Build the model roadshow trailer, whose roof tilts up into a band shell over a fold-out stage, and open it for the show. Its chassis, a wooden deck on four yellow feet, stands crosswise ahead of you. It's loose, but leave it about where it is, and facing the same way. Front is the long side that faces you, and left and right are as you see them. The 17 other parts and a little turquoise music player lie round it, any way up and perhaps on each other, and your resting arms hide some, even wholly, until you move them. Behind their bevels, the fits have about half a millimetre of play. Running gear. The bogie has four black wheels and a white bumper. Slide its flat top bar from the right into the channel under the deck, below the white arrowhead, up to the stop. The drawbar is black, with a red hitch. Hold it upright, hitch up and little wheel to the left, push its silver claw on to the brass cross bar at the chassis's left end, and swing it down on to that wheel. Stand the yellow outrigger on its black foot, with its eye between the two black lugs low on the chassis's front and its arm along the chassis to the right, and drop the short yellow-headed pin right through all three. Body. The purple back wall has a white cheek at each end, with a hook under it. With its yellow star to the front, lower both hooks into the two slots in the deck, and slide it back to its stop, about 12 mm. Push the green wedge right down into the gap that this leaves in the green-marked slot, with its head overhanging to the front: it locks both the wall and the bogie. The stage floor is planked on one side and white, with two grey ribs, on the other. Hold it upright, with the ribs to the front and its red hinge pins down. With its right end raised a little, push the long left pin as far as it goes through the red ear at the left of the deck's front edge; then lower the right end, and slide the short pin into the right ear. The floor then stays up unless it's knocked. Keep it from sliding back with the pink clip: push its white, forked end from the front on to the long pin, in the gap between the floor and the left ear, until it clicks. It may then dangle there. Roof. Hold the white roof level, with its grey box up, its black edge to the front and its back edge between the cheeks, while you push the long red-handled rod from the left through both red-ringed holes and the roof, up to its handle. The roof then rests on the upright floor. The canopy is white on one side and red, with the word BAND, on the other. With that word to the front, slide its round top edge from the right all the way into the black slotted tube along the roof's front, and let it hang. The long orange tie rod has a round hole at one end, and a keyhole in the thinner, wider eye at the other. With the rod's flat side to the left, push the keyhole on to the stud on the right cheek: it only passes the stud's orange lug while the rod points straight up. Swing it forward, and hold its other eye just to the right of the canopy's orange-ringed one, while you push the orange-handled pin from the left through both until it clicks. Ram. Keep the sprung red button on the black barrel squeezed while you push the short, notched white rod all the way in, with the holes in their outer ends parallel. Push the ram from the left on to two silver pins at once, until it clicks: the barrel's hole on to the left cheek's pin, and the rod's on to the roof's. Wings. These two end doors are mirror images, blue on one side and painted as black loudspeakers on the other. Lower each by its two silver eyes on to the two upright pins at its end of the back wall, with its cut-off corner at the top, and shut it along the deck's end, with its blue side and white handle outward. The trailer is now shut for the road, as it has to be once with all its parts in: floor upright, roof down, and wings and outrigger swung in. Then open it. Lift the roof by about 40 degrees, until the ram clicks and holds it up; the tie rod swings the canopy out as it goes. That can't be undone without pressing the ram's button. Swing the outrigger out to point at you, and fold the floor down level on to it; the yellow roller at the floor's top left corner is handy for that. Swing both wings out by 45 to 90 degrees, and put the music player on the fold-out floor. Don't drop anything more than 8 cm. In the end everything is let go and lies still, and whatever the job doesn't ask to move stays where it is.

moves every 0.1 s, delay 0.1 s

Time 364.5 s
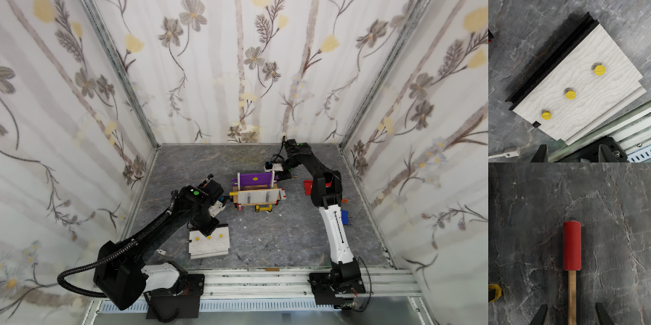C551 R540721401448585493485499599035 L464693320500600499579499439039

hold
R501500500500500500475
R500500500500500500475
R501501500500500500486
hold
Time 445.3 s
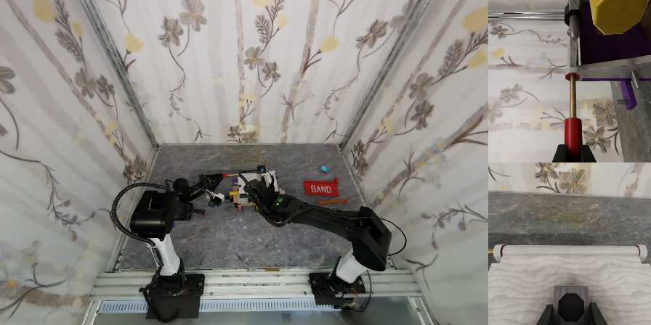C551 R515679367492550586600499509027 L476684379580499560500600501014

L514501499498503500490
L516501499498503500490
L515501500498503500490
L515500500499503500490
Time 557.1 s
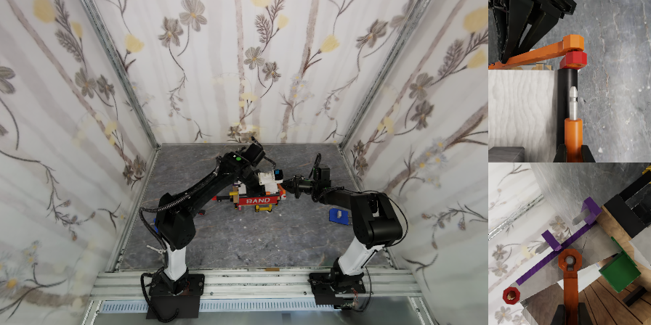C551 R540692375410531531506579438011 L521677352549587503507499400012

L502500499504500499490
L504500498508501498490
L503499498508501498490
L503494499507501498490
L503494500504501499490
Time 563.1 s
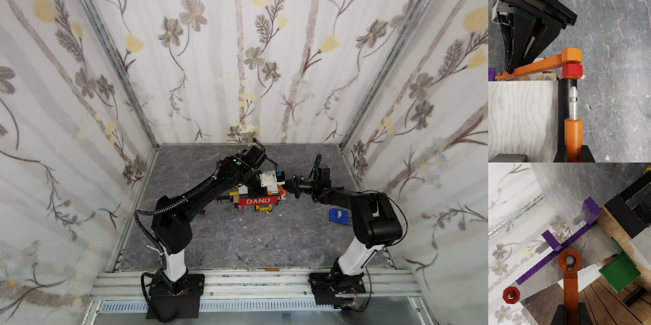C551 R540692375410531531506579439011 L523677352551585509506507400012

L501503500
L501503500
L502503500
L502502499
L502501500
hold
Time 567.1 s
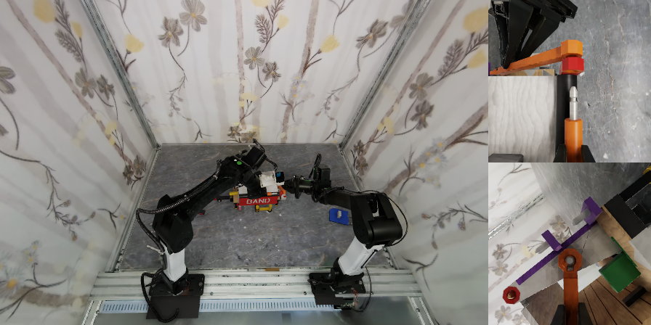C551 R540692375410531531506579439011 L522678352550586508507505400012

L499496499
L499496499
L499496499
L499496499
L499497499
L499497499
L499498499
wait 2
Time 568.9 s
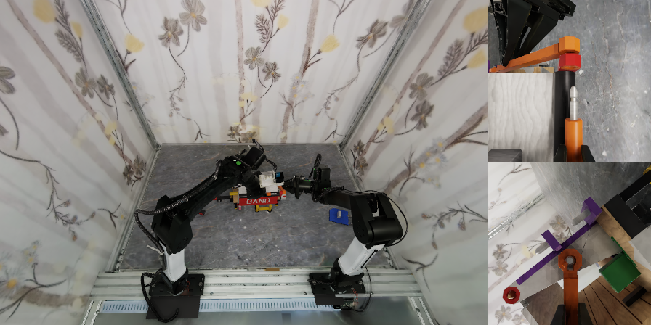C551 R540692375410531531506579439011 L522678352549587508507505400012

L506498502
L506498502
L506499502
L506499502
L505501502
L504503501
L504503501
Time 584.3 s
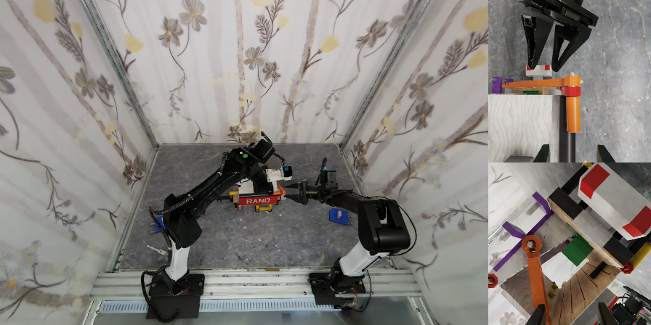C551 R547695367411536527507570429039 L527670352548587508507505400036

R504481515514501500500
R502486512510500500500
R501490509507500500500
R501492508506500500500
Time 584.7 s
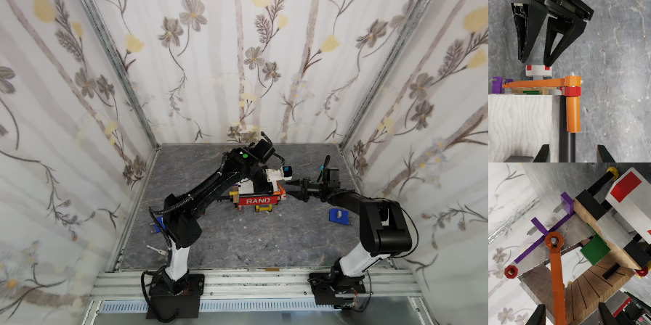C551 R548692369411534531506575434039 L527670352548587508507505400036

R500492507506500500500
R501492507506500500500
R501492507506500500500
R501492507506500500500
R501492507506501500500
R501492507506501500500
R500493507505500500500
R501495505503500500500
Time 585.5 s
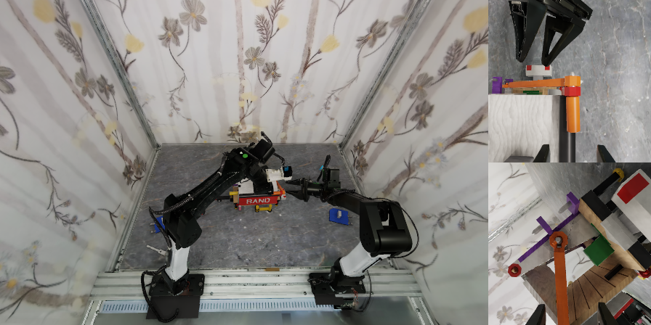C551 R548691370411533531506577436039 L527670352548587508507505400036

R501495505
R501496505
R500496504
R500497504
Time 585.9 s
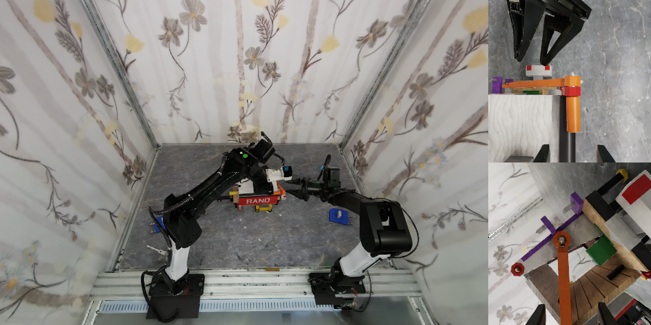C551 R548690370411533532506577437039 L527670352548587508507505400036

R500497504
R504496501510496495500 L481495493496488500500
R507494499518492490500 L462490487493476501500
R512492496528487485500 L442498480489463501500
R514492492534483481500 L434507481487456502500
R515494489537480479500 L432523482485452502496
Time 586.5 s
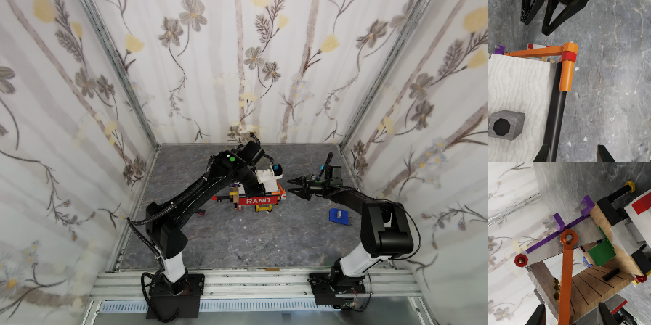C551 R551688370412536531521588456039 L512666345546588513533497405036

R514496486538479478500 L435531487485450503500
R514498485538478477500 L435536487485449503500
R515499484539478476500 L435535487485449503500
R516498486539479475500 L433535486486449502500
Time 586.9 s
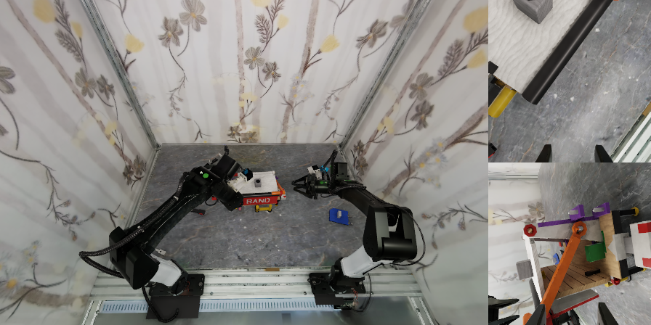C551 R555685367414542528543590498039 L490674337537591519572485433033

R517498486540479474500 L432535485486449503500
R517498487540479474500 L431537483485449503500
R517498488540479474500 L430539481484450504500
R518499489539479474500 L428541477483451504500
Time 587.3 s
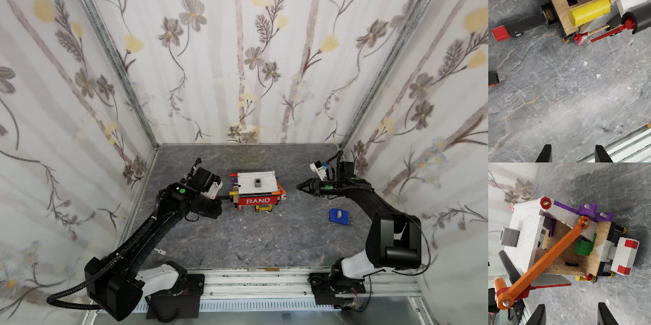C551 R560684363418548530556574536039 L472680332529593523594478472033

R518499490539479474500 L427542474482452505500
R518498490539479474500 L427542472481453504495
R518499489538479474500 L428543470481454504495
R516500489535480476500 L429543468480455504500
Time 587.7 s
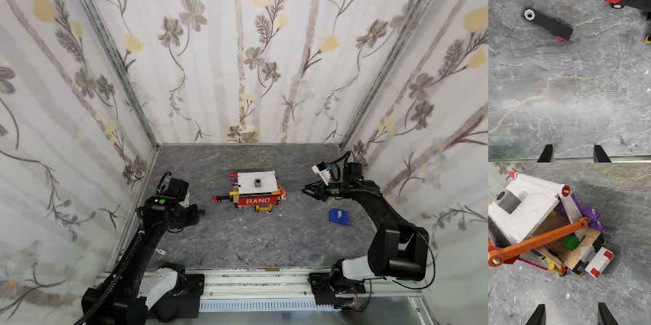C551 R566681360424553537558532575039 L446692326515597521592478533029

R514504489530482478500 L431543467480457503500
R509508490518487485500 L431542467481458503500
R505511492508493490500 L431543466480459502500
R502511495502497495500 L441539471482466502495
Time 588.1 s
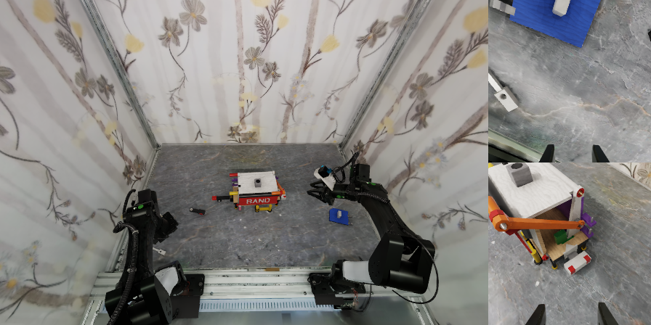C551 R569679359427554541550501587039 L426701318508599513567485573029

R501511495498499497500 L449534476485473502495
R501509496497500498500 L464527482488482502500
R501509497497500499500 L474523484490488502500
R501509497496501499500 L486517487492494501500
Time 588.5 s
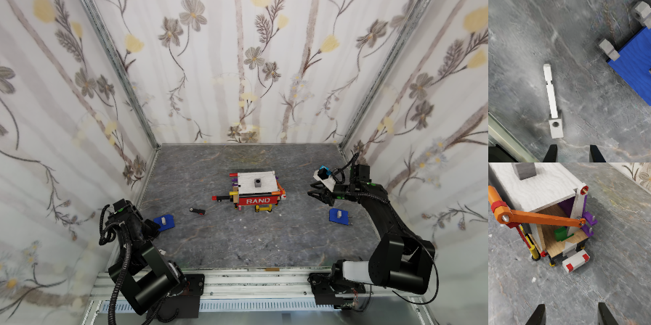C551 R569679359427555541547497588039 L409709313505600505541493591025

R501508497496501499500 L494513488492497500500
R501508497496501499500 L500511489493499500500
R501508497496501499500 L502511488492500499500
R501508497496501499500 L502511488492500499500
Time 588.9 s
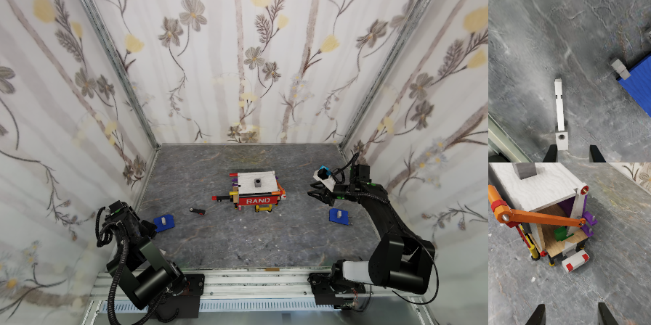C551 R569679359427555541547497588039 L406710313503600505537494593025

R501508497496501500500 L503511488492500499500
R501508497496501500500 L503511488492500499500
R501508497496501500500 L503511488492500498500
R501508497496501500500 L503511487492499498500
R501508497496501500500 L503510488492500498500
R501508497496501500500 L503510488492500498500
R501508497496501500500 L503510488492500498500
R501507497496501500500 L503510488492500499500
R501505498497501500500 L503510488493499499500
R500503499 L503510488493499499500
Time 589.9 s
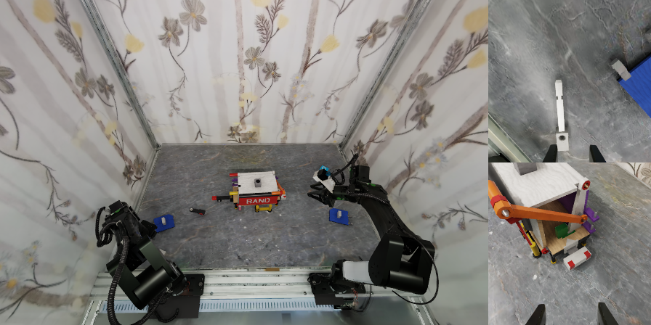C551 R570681358428556540547498588039 L406710313503600505537494593025

R500503500 L503510488493500499500
R500503500 L503510488492500498500
R500502500 L503510488492500498500
L503510488492500498500
L503510488492499498500
L503510488492499498500
L504509489493500499500
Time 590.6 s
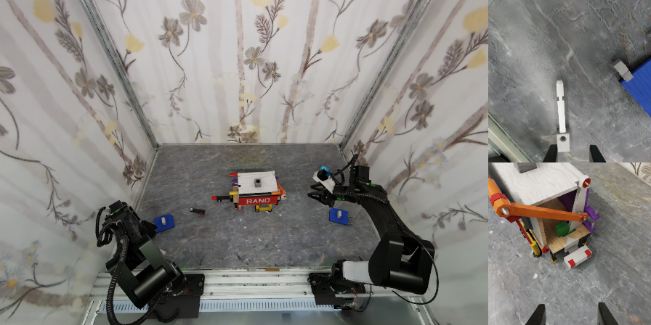C551 R570681358428557540547498588039 L406710313503600504537495593025

L504507490494500499500
L504507490495500499500
L504507490495499499500
L504507490495499499500
L504507491495500499500
L503506491495500499500
L503506491495500499500
L503506491495500499500
L503506491495500499500
L503506491495500499500
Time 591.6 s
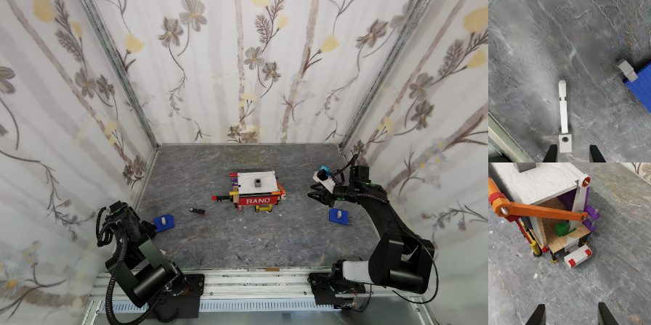C551 R570681358428557540548499588039 L406711312503600502537496593025

L504506492495500499500
L503505494496500499500
L502503496
L502502497
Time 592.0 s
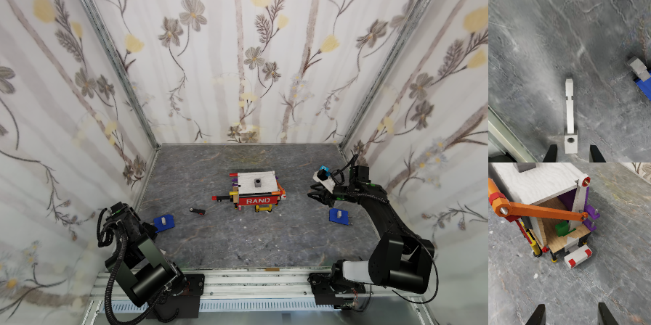C551 R570681358428557540548499588039 L406712311504600500537499593025

L502502497
L502502497
L502501498
L502501498
L502501498
L502501498
L502501498
L502501498
L502501498
L501501499
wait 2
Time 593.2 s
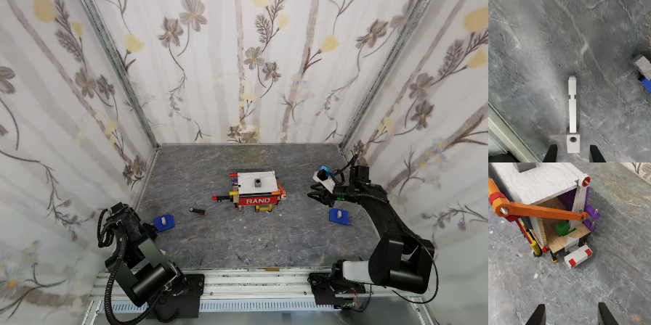C551 R570681358428557540548499588039 L407712310504600498537500593025

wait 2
L501506500
L502511500
L501516501501499500500
L499517503
L497515506502499502500
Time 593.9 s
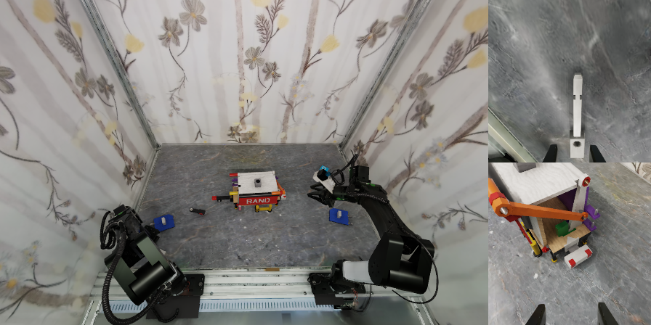C551 R570681358428557540548499588039 L409717308506600496536501593025

L496510507503499502500
L495508507503499502500
L495508506503499502500
L497509505502499502500
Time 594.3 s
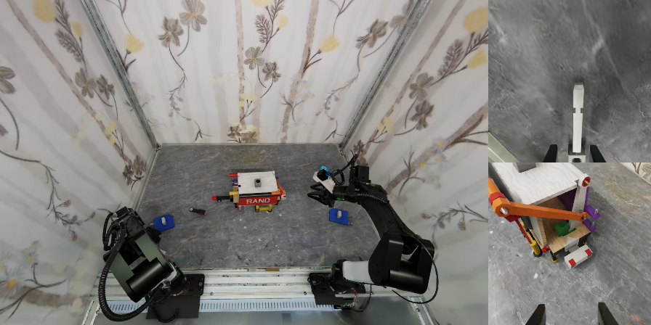C551 R570681358428557540548499588039 L408720309506600497536501593025

L497508504
L497506505502500502500
L496506505503500502500
L497504505
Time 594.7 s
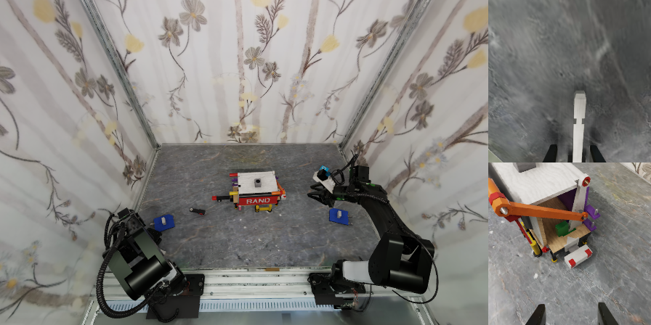C551 R570681358428557540548499588039 L408722309506600497535501594025

L497502504
L497501504
L497500504
L497500504
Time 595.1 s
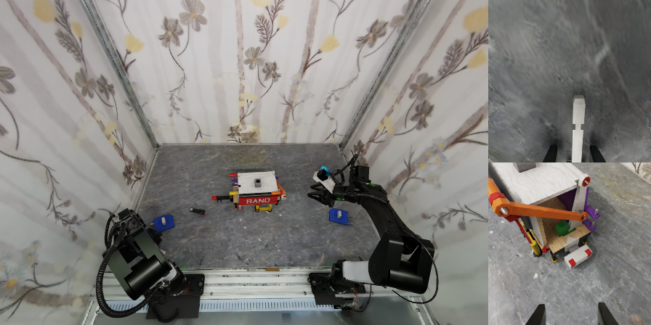C551 R570681358428557540548499588039 L408723309505600497535501594025

L498500503
L498500503
L498500503
L498500503
L498500503
L498500503
L498500502
hold
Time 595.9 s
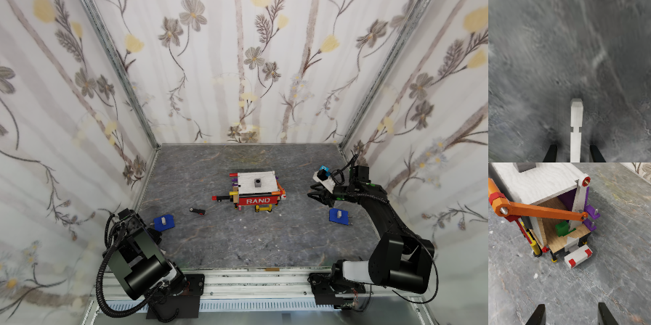C551 R570681358428557540548499588039 L408723310504600498535500594025

hold
hold
L500500501500501500487
L500500501500501500487
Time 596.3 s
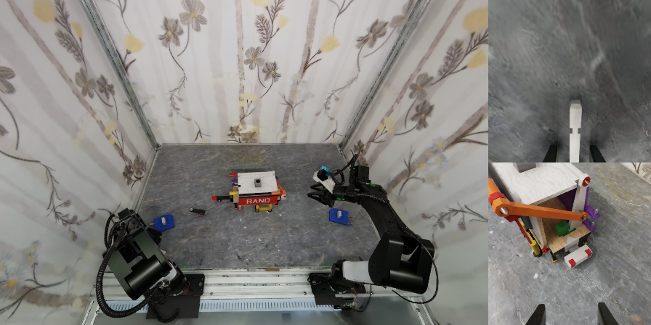C551 R570681358428557540548499588039 L408723310504600499535500594019

L500500501500501500491
hold
hold
hold
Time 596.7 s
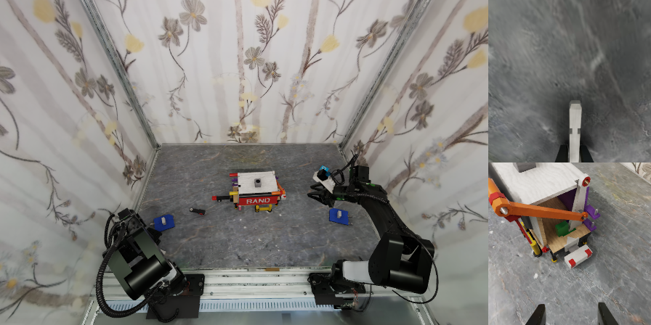C551 R570681358428557540548499588039 L408723310504600499535500594010

hold
hold
L500500500500500500490
L500499501500500500490
L500499501500500500494
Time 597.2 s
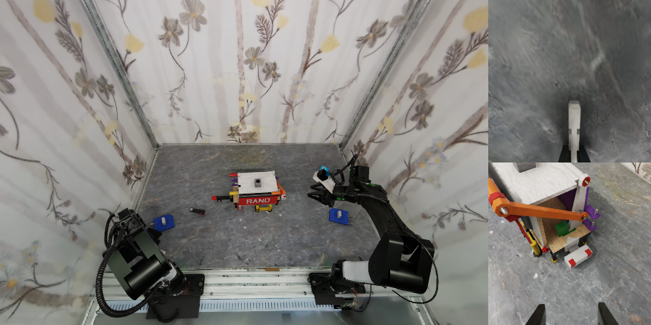C551 R570681358428557540548499588039 L408723310504600498535500594007

L500499501500500500494
L500499501500500500494
L500497501
L500494501
L500484500
L500474500
L499469501
L500470501
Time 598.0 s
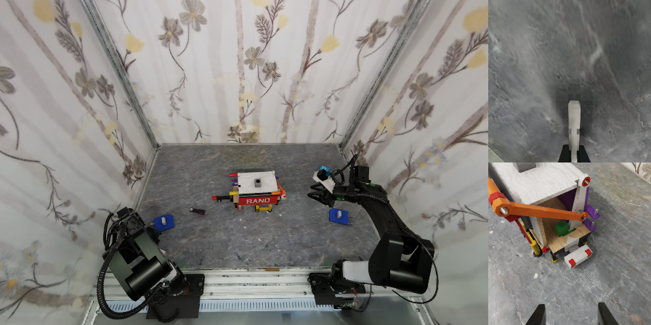C551 R570681358428557540548499588039 L407720310504600498535500594007

L503480498
L504488497
L503493498
L501494500
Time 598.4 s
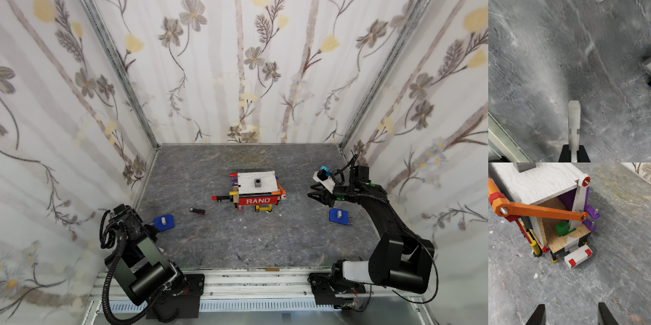C551 R570681358428557540548499588039 L408715309505600497535501594006

L500494502
L499494502
L499494502
L499493502
L499494502
L499494502
L499494502
L499493502
L499494502
L499494503
L498495503
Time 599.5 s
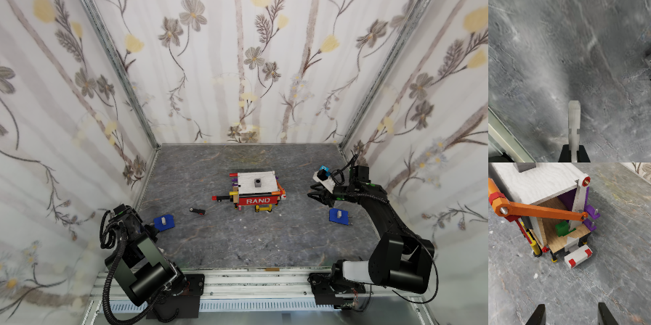C551 R570681358428557540548499588039 L408715309505600497535501594006

L498495503
L499495503
L499495502
L499495502
L499495502
L499495502
L498495502
L499496502
L499498502
hold
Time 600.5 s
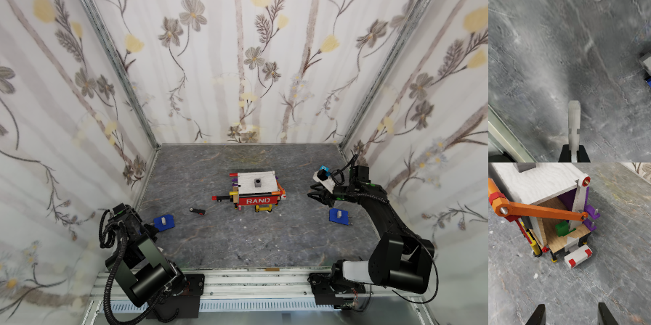C551 R570681358428557540548499588039 L408714310504600498535500594006

hold
R491490499492505508500 L514490510505500497494
R481480499485511516500 L528482519510500494494
R473469499479516524500 L545471530517499490494
R467458499477519529500 L557465535521497487494
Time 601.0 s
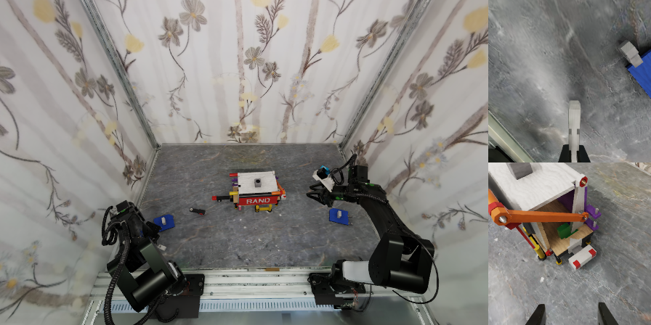C551 R567680357427556539553511584039 L412711313505600503538495592006

R467454500476522532500 L564462538522495483494
R467454501473523534500 L567461539522494481494
R467455504472524535500 L566461540521493480494
R467453506472524535500 L565460542522492480494
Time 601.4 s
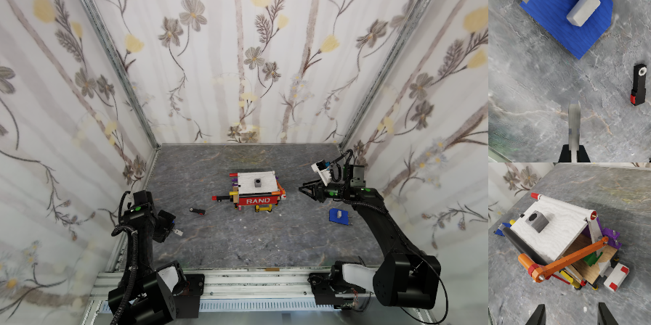C551 R555668356421544542560550562039 L434698326519594528539467586006

R468452508473525534500 L563457545523492480494
R469451511473526534500 L561455549524491480494
R470452514474528533500 L560452552525491480494
R471452516474529534500 L559450555526491480494
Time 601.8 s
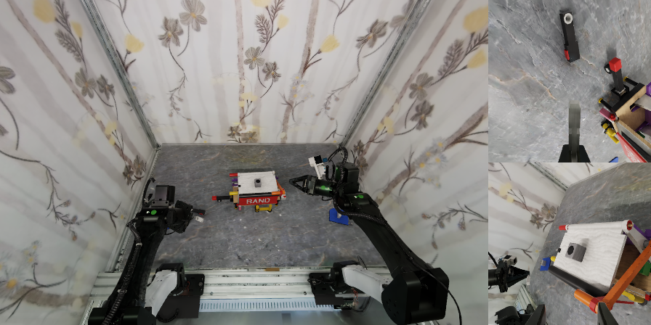C551 R544659355418534546552578534039 L452688334532585543533448579006

R469452520474530534505 L558446557528490480494
R468449523475531534505 L556443559529489481494
R469452530481527529500 L556442560529490481494
R471458537488524525500 L556439560530490480494
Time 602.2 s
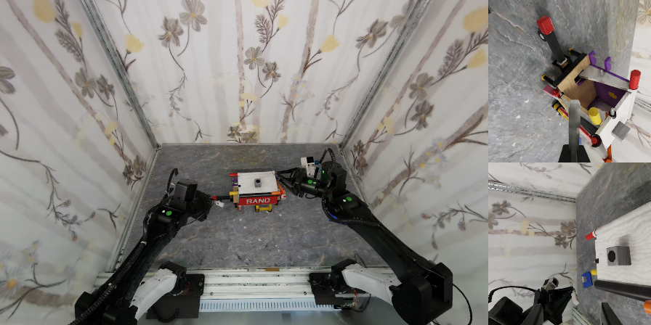C551 R528650357421528555530595493044 L475677348544566561521427565006

R483469535495519517500 L557436560531490480494
R491476527500514512500 L558433558532491479494
R499474517504509508500 L558430557533492478494
R501470512507506507500 L556428554534492478494
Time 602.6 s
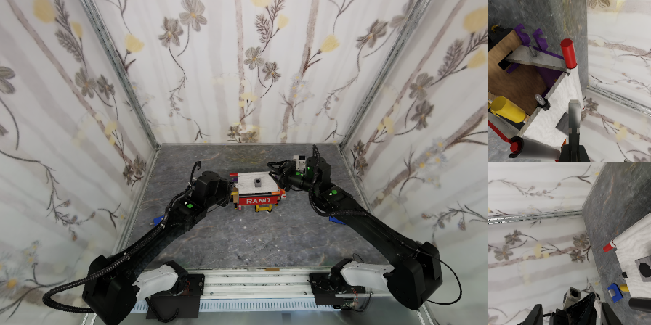C551 R523650364426528561520596479044 L492667360549548573511414550006

R501470508508504506500 L552429549532493479494
R501472507508503505500 L548430544531494479494
R501474507508503504500 L529442530524495483494
R501475506508503504500 L512456518517495487494
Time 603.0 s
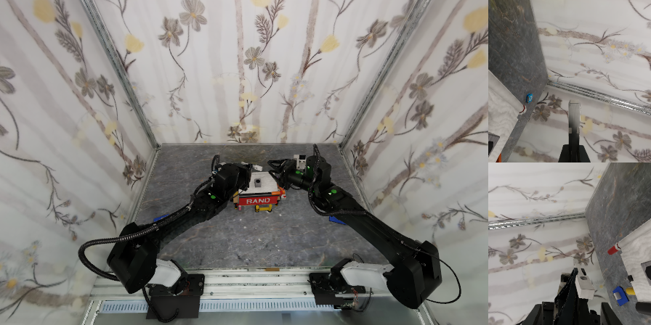C551 R524649365427527563517596479044 L509655374551523583497404529006

R500475506508503504500 L500468508512496491494
R500475506508503504500 L499475506509497493494
R500475506508503504500 L500480504507498494494
R500475506507502504500 L501482504507499495494
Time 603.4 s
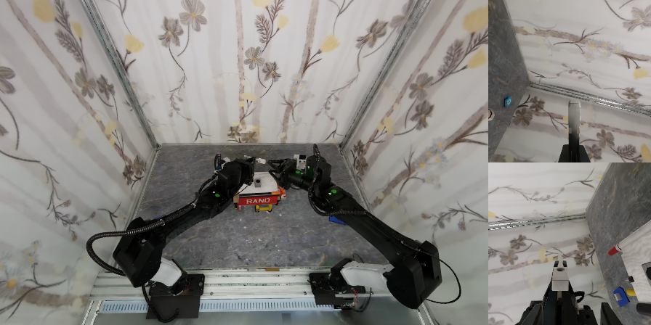C551 R524648365427527563517596479044 L511650376550514585491403521006

R500476505507502504500 L501483504506499495494
R500476505507502504500 L501483503506499495494
R500476505507502504500 L501484503506499496494
R500476505507502503500 L501484503506499496494
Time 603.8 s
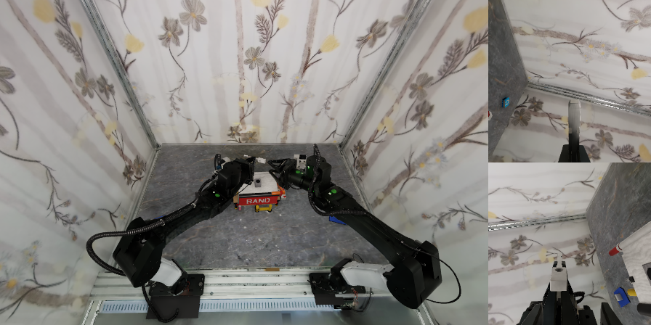C551 R524648366427526563517596479044 L511650377550514586491403521006

R500476505508502503500 L501485503506499496494
R500479505507502503500 L502485503506500496494
R500483504506502502500 L502484503506500496494
R500485504505502502500 L502485503506500496494
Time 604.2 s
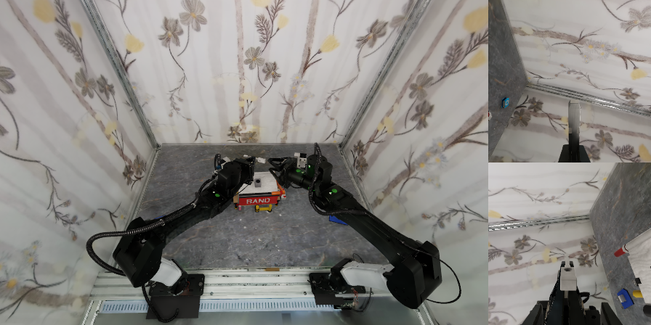C551 R524646366427524564516597481044 L511650377550514586491403521006

R500485503505502502500 L502485503506500496494
R500485503505501502500 L502485503506500496494
R500485503505501502500 L502485503506500496494
R500485503505501502500 L502485503506500496494
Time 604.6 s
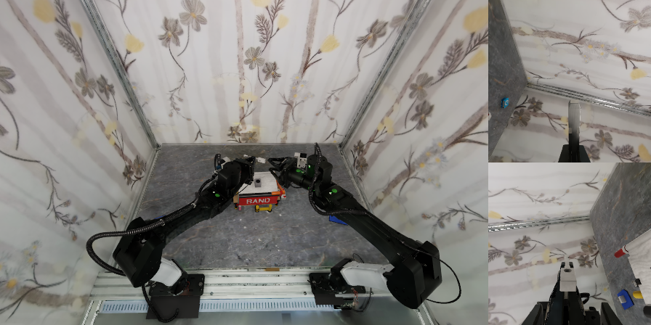C551 R524646366428524564516597481044 L511649377550513586490403520006

R500485503505501502500 L501487503505500496494
R500485503505501502500 L501490502504500497494
R500487503505501502500 L501494502
R500490502504501501500 L500497502
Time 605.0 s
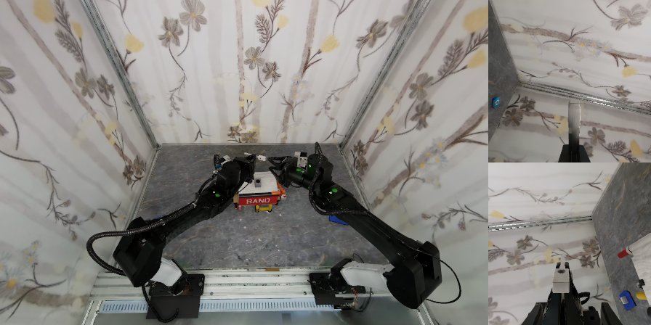C551 R524644366427522565515597483044 L511646377550508586487402517006

R500495501 L500499502
R500497501
R500498500
R500498500
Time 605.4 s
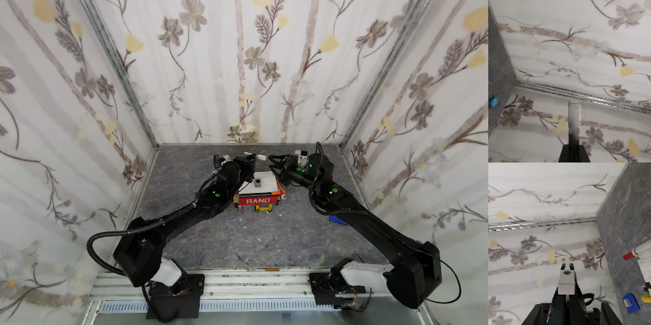C551 R524643367428521566514598484044 L511646377550507586487402516006

hold
hold
hold
hold
hold
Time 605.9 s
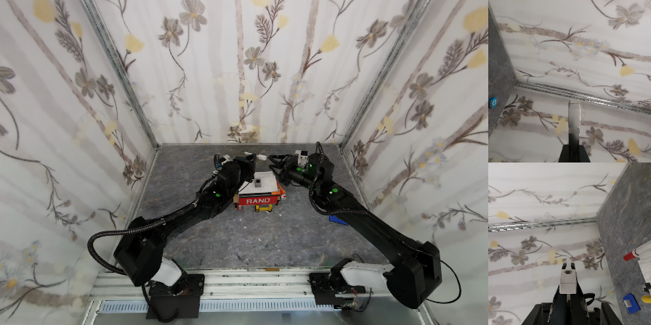C551 R524643367428520566514598485044 L511646377550507586487402515006

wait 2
R495500504
R492501507
R490502509
R491505509
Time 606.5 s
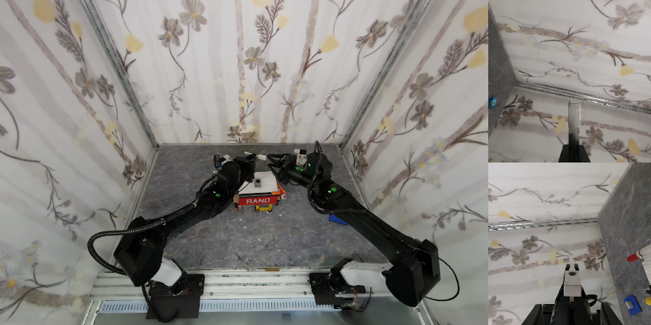C551 R522642368427520566514598486044 L511646377550507586487402515006

R493504509499501500500
R494503508
R494502508
R496503506
